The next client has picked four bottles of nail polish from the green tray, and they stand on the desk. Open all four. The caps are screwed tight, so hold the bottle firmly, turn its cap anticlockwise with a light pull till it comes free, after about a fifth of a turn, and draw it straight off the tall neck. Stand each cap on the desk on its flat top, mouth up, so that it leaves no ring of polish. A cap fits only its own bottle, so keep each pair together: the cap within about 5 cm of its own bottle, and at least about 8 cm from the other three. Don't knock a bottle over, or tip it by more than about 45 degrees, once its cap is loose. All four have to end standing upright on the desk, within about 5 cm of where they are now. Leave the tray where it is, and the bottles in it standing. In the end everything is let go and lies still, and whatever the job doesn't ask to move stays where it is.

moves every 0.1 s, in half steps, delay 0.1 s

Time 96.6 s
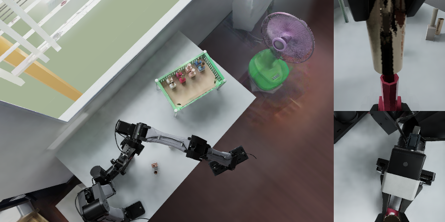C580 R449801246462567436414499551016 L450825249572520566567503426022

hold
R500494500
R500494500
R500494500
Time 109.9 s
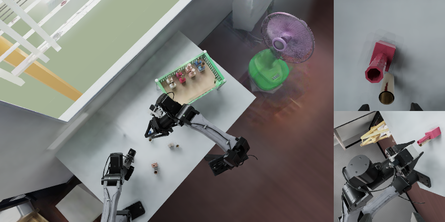C580 R478768270430548448560580493043 L445817236508597522587504451043

L496428469478502500500
L495412486476500500500
L496420508484500499500
L495440518493500500500
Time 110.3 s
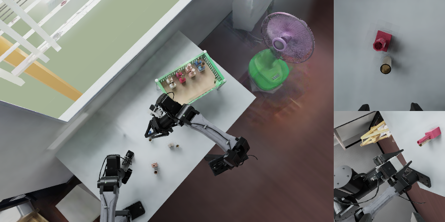C580 R478768270430548448560580493043 L445803235508598516587501451043

L497468507
L498482501
L499490498
L498492501
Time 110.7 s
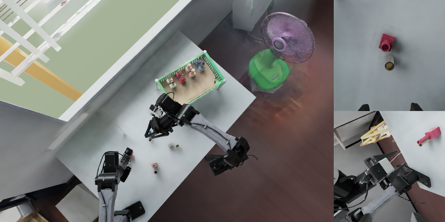C580 R478768270430548448560580493043 L445800235508599514587500451043

L498490504
L499490506
L499492506
L499494503
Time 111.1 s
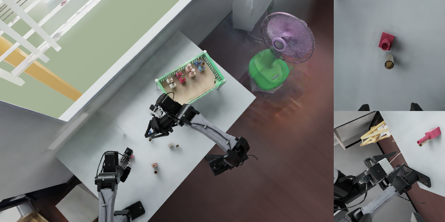C580 R478768270430548448560580493043 L444799236508599514587500451043

hold
hold
hold
hold
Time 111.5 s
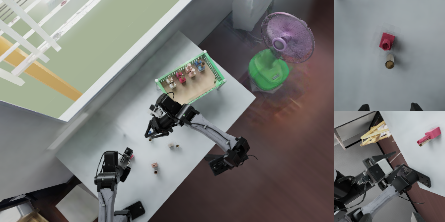C580 R478768270430548448560580493043 L444799236508599514587500451043

hold
hold
hold
hold
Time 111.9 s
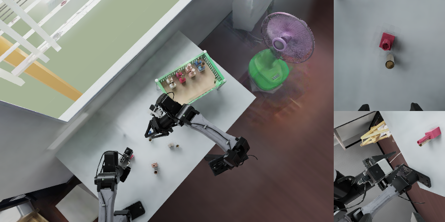C580 R478768270430548448560580493043 L444799236508599514587500451043

hold
hold
hold
hold
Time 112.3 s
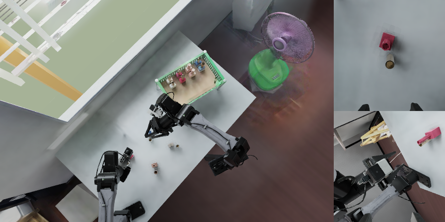C580 R478768270429548448560580493043 L444799236508599514587500451043

hold
hold
hold
hold
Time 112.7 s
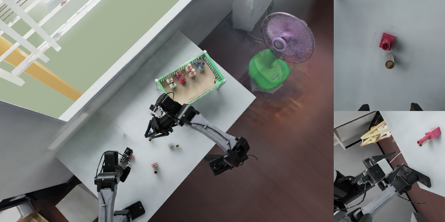C580 R478768270429548448560580493043 L444799236508599514587500451043

done
